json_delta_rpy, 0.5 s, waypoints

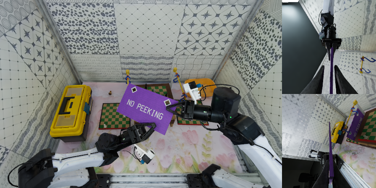R 198 -69 422, 31 92 -24, 39 -35 -85, 5. L 145 -5 377, 23 -84 49, 41 -38 -83, 23. Camera -99 49 879, 63 -1 -78, 0 -100 1

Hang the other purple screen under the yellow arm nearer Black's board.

{"right": {"position": {"x": 29.5, "y": -57.7, "z": 4.3}, "rotation": {"roll": -6.1, "pitch": -13.3, "yaw": -13.6}, "grip": 0.00}, "left": {"position": {"x": 8.0, "y": 27.2, "z": -26.1}, "rotation": {"roll": 0.8, "pitch": 8.5, "yaw": -2.1}, "grip": 0.29}}
